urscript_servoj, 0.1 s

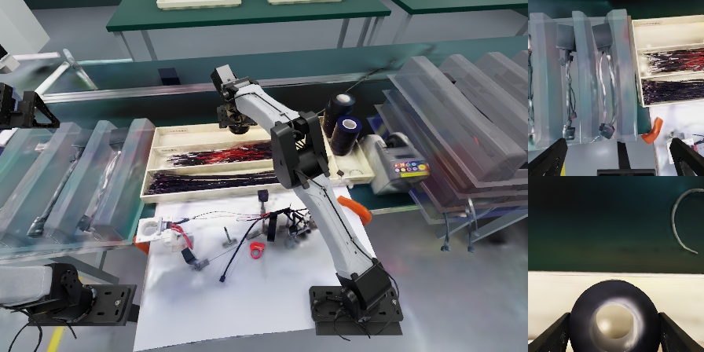R joints 32 151 142 -50 14 21, 556 -16 90, 56 6 -83, 12 -99 1, 80. L joints 14 77 98 -84 7 11, 275 355 326, 46 -2 -89, 0 -100 3, 95. Camera -72 -104 626, 59 0 -81, 0 -100 0
servoj([0.5531, 2.6394, 2.4862, -0.8648, 0.2451, 0.3602]) # right
rq_move(41) # right
servoj([0.2369, 1.3503, 1.7057, -1.4709, 0.1300, 0.1934]) # left
rq_move(0) # left

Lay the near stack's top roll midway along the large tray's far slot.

servoj([0.5658, 2.6401, 2.4095, -0.7938, 0.2459, 0.3678]) # right
rq_move(71) # right
